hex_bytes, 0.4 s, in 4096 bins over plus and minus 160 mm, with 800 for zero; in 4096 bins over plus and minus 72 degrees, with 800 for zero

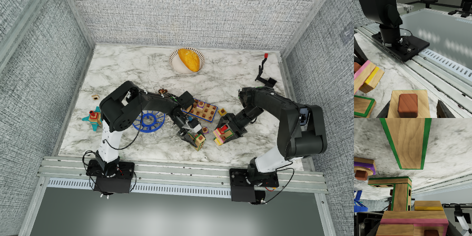R 196 776 320, -61 72 -32, 49 3 -87, 63. L 97 777 290, 65 26 -71, -74 3 -67, 46. Camera 865, 0 89 46, 100 0 0

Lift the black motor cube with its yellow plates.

800800800800800800C558108146A87FC8007FF81F
